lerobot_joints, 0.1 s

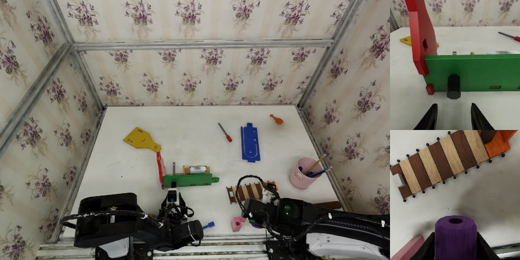R joints 67 54 30 -57 20 83, 111 -188 57, 39 0 -92, -26 -96 -12, 47. L joints -80 90 16 11 -74 -62, 195 135 53, 97 5 -25, 5 -100 -1, 42. Camera -149 59 875, 64 -2 -77, -2 -100 0
{"right_j1.pos": 66.9, "right_j2.pos": 54.2, "right_j3.pos": 29.8, "right_j4.pos": -56.7, "right_j5.pos": 20.2, "right_j6.pos": 83.2, "right_grip.pos": 50, "left_j1.pos": -79.9, "left_j2.pos": 90.0, "left_j3.pos": 16.5, "left_j4.pos": 10.8, "left_j5.pos": -73.8, "left_j6.pos": -61.7, "left_grip.pos": 44}

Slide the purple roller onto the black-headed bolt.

{"right_j1.pos": 67.0, "right_j2.pos": 54.6, "right_j3.pos": 30.2, "right_j4.pos": -56.8, "right_j5.pos": 21.1, "right_j6.pos": 82.9, "right_grip.pos": 35, "left_j1.pos": -79.9, "left_j2.pos": 90.0, "left_j3.pos": 16.5, "left_j4.pos": 10.8, "left_j5.pos": -73.8, "left_j6.pos": -61.7, "left_grip.pos": 44}
